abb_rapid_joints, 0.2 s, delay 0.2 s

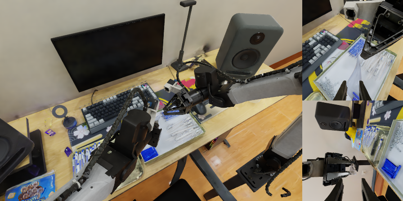R joints 19 97 46 26 -65 61, 317 -132 184, 7 98 -17, 11 -18 -98, 31. L joints -59 110 78 0 -4 -3, 302 -67 177, 51 -69 -52, -80 -60 1, 21. Camera 53 77 644, 56 -30 -77, -48 -88 0
T_ROB_R: MoveAbsJ [18.5,96.8,46.5,26.3,-65.1,60.9], vmax, fine, tool0;
T_ROB_R: g_MoveTo 30.8;
T_ROB_L: MoveAbsJ [-58.6,109.9,78.5,0.2,-4.5,-3.0], vmax, fine, tool0;
T_ROB_L: g_MoveTo 21.1;

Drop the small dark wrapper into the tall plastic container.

T_ROB_R: MoveAbsJ [21.5,98.1,46.4,29.8,-62.3,63.5], vmax, fine, tool0;
T_ROB_R: g_MoveTo 31.5;
T_ROB_L: g_MoveTo 18.4;
